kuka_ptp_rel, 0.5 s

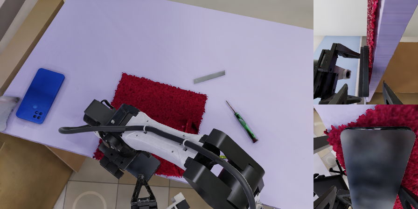R joints 54 114 79 -54 -4 2, 206 74 24, -5 6 -100, 78 -62 -8, 92. L joints -97 148 53 -83 -79 -88, 145 36 7, 100 7 0, 0 -1 -100, 50. Camera -6 2 946, 36 -1 -93, -2 -100 0

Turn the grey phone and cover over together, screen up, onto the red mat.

R: PTP_REL {A1 0.68, A2 -0.08, A3 -0.17, A4 0.14, A5 0.01, A6 0.69}
R: GRIP(91.5)
L: PTP_REL {A1 0.16, A2 0.03, A3 -0.03, A4 0.07, A5 -0.16, A6 0.03}
L: GRIP(49.9)
